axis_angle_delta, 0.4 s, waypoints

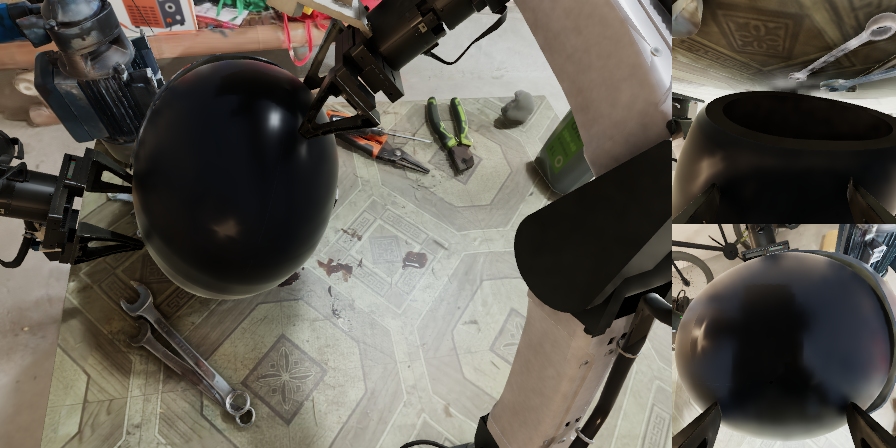R 372 -64 270, 1 69 -72, 96 -20 -17, 88. L 364 161 105, -3 -87 -49, 99 3 -10, 88. Camera 57 -2 552, 50 -18 -85, -18 -98 10

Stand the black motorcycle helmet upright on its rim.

right position: -0.6 -0.9 -0.2; rotation: 0.37 0.38 0.85 1.6
left position: -0.7 -2.9 0.5; rotation: -0.20 0.57 -0.79 2.0; gripper: 8.8
